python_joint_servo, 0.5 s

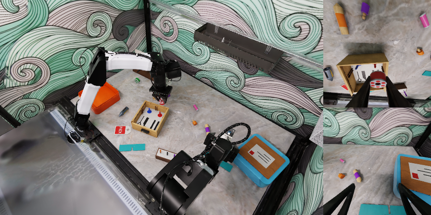R joints -1 84 22 38 -9 -1, 381 -288 114, 91 13 -39, 13 -99 -4, 95. L joints -30 122 109 -73 3 -50, 360 74 120, 3 -8 -100, 32 -94 8, 34. Camera -96 -360 821, 46 44 -77, 69 -72 0
right.servo_j([-0.023, 1.471, 0.386, 0.667, -0.164, -0.025])
right.gripper.move(0.095)
left.servo_j([-0.529, 2.130, 1.897, -1.279, 0.053, -0.881])
left.gripper.move(0.034)

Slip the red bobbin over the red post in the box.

left.servo_j([-0.542, 2.193, 1.895, -1.337, 0.117, -0.915])
left.gripper.move(0.028)
